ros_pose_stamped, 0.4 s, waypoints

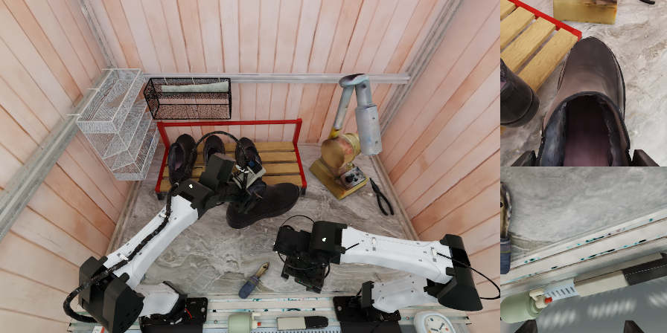R 49 -68 139, -16 11 -98, -39 -92 -4, 60. L 286 56 248, 39 -65 -65, -83 -56 5, 67. Camera -120 78 871, 64 -2 -77, -1 -100 1
right_pose: {position: {x: 0.0493, y: -0.0685, z: 0.1385}, orientation: {x: -0.975, y: 0.198, z: 0.090, w: 0.039}}
right_gripper: {position: 0.0597}
left_pose: {position: {x: 0.2857, y: 0.0563, z: 0.2484}, orientation: {x: 0.806, y: -0.418, z: 0.357, w: 0.218}}
left_gripper: {position: 0.0666}

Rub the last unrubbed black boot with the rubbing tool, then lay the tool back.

right_pose: {position: {x: 0.0469, y: -0.0793, z: 0.1313}, orientation: {x: -0.978, y: 0.189, z: 0.089, w: 0.018}}
right_gripper: {position: 0.0596}
left_pose: {position: {x: 0.3273, y: 0.0275, z: 0.3121}, orientation: {x: 0.863, y: -0.225, z: 0.436, w: 0.120}}
left_gripper: {position: 0.0262}
